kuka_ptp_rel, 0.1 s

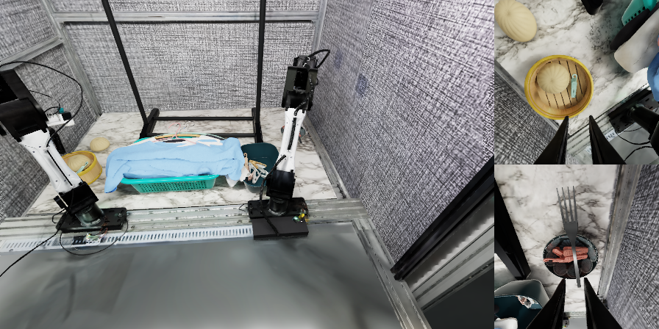R joints -21 132 125 -83 1 -18, 419 -457 123, 1 1 -100, -4 -100 -1, 25. L joints 45 89 74 -79 15 79, 207 449 157, 12 -25 -96, -56 -82 14, 26. Camera -496 -160 669, 75 -6 -66, -8 -100 0

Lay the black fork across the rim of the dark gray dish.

END
